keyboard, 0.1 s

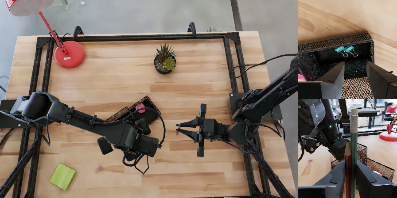R 110 690 117, -98 13 14, 14 2 99, 11. L -90 799 108, -10 98 18, -91 -1 -42, 25. Camera 869, 1 95 31, 100 -1 0

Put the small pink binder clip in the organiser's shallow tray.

R> x11 L> a9 r1 s12 k1 e7 x1
